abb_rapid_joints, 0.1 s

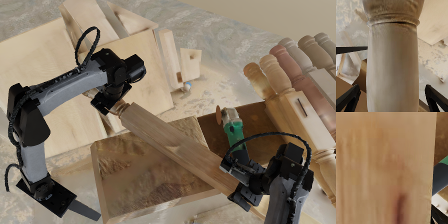R joints -1 100 83 -74 -22 -87, 316 -254 143, -1 37 -93, 100 -7 -4, 93. L joints -18 113 105 -87 -19 -104, 355 253 164, 2 34 -94, 100 -7 0, 93. Camera 55 -158 912, 42 25 -87, 50 -86 0
T_ROB_R: MoveAbsJ [-1.3,100.1,82.7,-73.5,-21.7,-87.2], vmax, fine, tool0;
T_ROB_R: g_MoveTo 93.2;
T_ROB_L: MoveAbsJ [-17.8,112.9,104.8,-86.7,-19.1,-104.4], vmax, fine, tool0;
T_ROB_L: g_MoveTo 93.2;

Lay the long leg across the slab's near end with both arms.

T_ROB_R: MoveAbsJ [-1.1,98.4,80.7,-71.5,-21.5,-86.4], vmax, fine, tool0;
T_ROB_L: MoveAbsJ [-17.1,113.3,103.4,-85.5,-19.3,-103.2], vmax, fine, tool0;
